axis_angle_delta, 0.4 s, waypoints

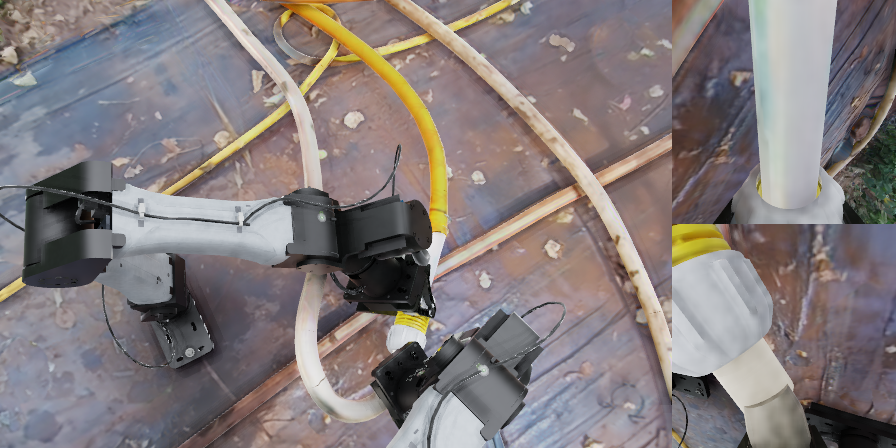R 224 -73 161, -25 23 -94, 12 -96 -26, 25. L 308 3 130, 34 -55 -76, 64 -46 62, 46. Camera 150 -75 1003, 13 25 -96, 89 -45 0

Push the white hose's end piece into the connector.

right position: 0.8 0.9 0.9; rotation: 0.79 -0.48 0.37 5.6; gripper: 0.0
left position: -2.4 -2.0 0.2; rotation: -0.36 0.40 -0.84 8.4; gripper: 0.0
